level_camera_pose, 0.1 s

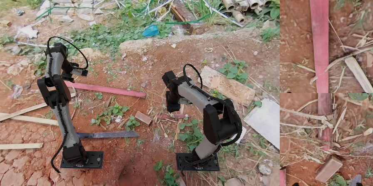R 165 850 393, -2 100 2, 2 2 -100, 59. L -417 869 610, 6 99 10, -19 11 -98, 72. Camera 1044, -1 87 49, 100 1 0
R541712348498600502502502400059 L396717402506599510481511402072

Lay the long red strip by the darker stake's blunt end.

R541712348498600502502503400059 L396719402507599508481509402072
